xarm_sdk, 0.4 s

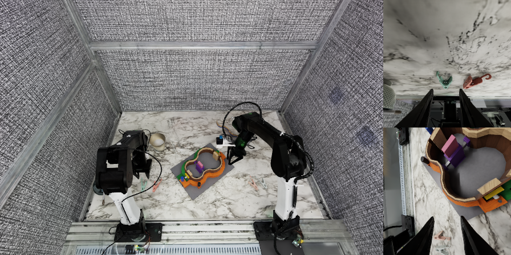R 300 -123 107, -39 41 -82, 89 -5 -45, 45. L 242 319 49, -35 0 -94, 0 -100 0, 45. Camera -127 75 880, 64 -1 -77, -1 -100 0
right.set_servo_cartesian([299.8, -122.9, 106.8, -151.4, -20.5, 76.0])
right.set_gripper_position(418)
left.set_servo_cartesian([241.7, 318.8, 49.4, -179.9, 20.3, -0.2])
left.set_gripper_position(417)

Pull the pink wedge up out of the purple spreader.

right.set_servo_cartesian([308.6, -65.6, 115.7, -156.3, -40.6, 92.9])
right.set_gripper_position(429)
left.set_servo_cartesian([241.9, 318.8, 49.5, -179.9, 20.3, -0.1])
left.set_gripper_position(428)
